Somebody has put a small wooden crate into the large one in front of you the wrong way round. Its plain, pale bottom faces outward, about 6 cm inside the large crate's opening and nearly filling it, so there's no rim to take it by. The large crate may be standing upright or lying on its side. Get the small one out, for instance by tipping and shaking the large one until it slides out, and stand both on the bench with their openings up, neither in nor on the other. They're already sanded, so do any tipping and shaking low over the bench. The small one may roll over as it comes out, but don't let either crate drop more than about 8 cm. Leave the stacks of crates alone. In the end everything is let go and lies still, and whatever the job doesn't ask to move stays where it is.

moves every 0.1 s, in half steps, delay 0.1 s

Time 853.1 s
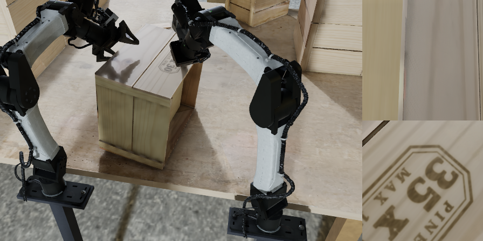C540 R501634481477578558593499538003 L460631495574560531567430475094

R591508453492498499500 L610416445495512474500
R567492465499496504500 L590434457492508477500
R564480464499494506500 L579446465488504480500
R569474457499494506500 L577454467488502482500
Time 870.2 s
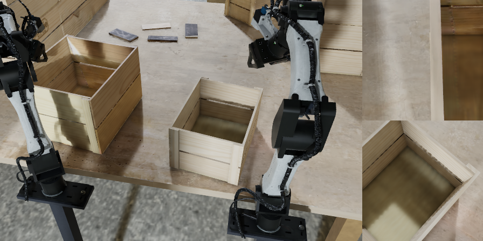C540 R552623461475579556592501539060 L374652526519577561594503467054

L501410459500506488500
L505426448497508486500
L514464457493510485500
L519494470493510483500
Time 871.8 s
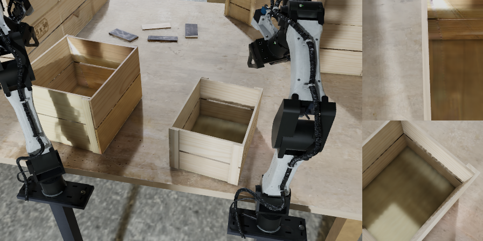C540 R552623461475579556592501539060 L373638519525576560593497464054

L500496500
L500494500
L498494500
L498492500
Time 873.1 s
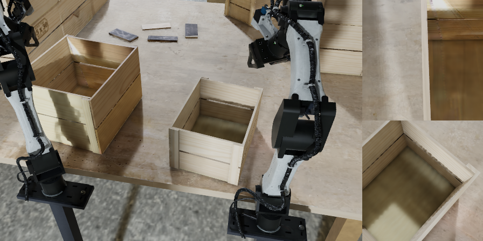C540 R552623461475579556592501539060 L373638519525576560593498464054

hold
hold
hold
hold
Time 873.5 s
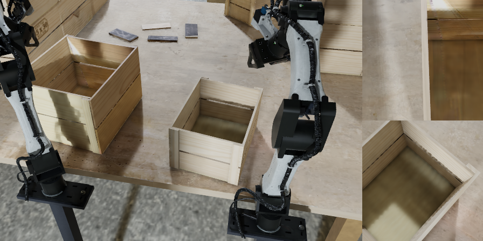C540 R552623461475579556592501539060 L373638519525576560593498464054

hold
hold
hold
hold
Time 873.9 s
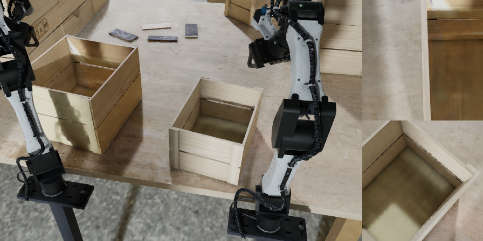C540 R552623461475579556592501539060 L373638519525576560593498464054

hold
hold
hold
hold
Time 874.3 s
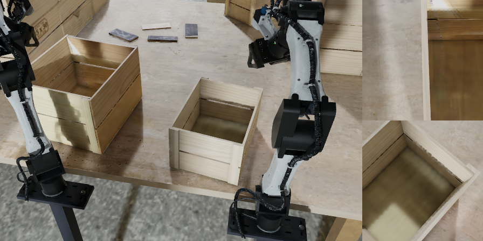C540 R552623461475579556592501539060 L373638519525576560593498464054

done
